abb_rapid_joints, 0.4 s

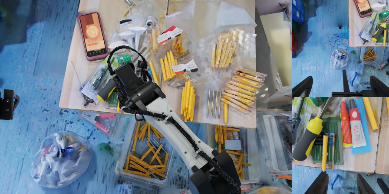R joints 44 130 116 -58 6 42, 381 37 84, 29 14 -95, 4 -99 -14, 45. L joints 13 78 98 -85 5 11, 275 357 296, 45 1 -89, 2 -100 0, 94. Camera 106 -33 975, 31 4 -95, 13 -99 0
T_ROB_R: MoveAbsJ [44.4,130.0,115.7,-57.9,5.6,41.9], vmax, fine, tool0;
T_ROB_R: g_MoveTo 45.1;
T_ROB_L: MoveAbsJ [13.1,77.9,98.2,-84.5,5.3,10.5], vmax, fine, tool0;
T_ROB_L: g_MoveTo 94.0;

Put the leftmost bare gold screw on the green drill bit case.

T_ROB_R: MoveAbsJ [45.4,123.3,109.1,-55.1,13.4,41.9], vmax, fine, tool0;
T_ROB_R: g_MoveTo 45.5;
